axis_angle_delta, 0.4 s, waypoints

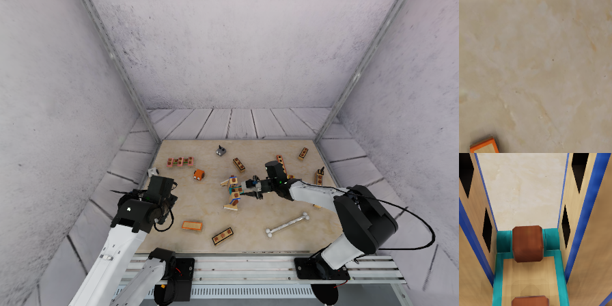R 286 5 130, 2 91 -42, 96 10 28, 31. L 196 317 192, 46 22 -86, 84 -42 34, 51. Camera -43 62 784, 65 0 -76, 0 -100 0

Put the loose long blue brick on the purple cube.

right position: 0.5 -1.4 -2.0; rotation: -0.26 0.92 -0.30 14.4; gripper: 0.0
left position: 0.0 0.0 0.0; rotation: 0.01 -0.01 1.00 0.1; gripper: 5.2
